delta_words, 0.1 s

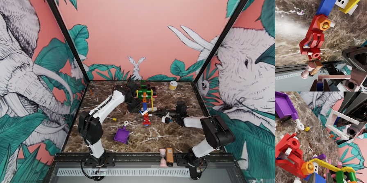R 143 735 395, -99 12 9, -4 -80 59, 14. L 32 687 383, 54 83 -12, 77 -44 47, 6. Camera 880, 1 77 63, 100 -2 0

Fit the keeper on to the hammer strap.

R right 12 down 20 near 6 tipnear 16 cw 1 tipright 2 close 1 L right 5 down 4 away 10 tipaway 12 cw 12 tipright 1 close 6
